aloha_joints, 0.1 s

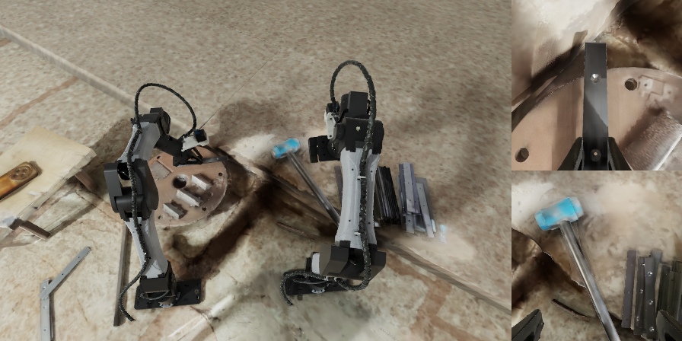R joints -13 77 98 -83 -6 -11, 275 -274 306, 48 0 -88, 0 -100 1, 93. L joints 0 122 106 -73 39 84, 417 124 126, 2 -63 -77, -100 -9 4, 21. Camera -182 -45 940, 55 -3 -84, -8 -100 -2
[0.003, 2.125, 1.850, -1.270, 0.686, 1.460, 0.23, -0.220, 1.336, 1.715, -1.456, -0.103, -0.199, 1.00]

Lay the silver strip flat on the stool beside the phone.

[0.003, 2.098, 1.854, -1.273, 0.694, 1.471, 0.00, -0.220, 1.336, 1.715, -1.456, -0.103, -0.199, 1.00]
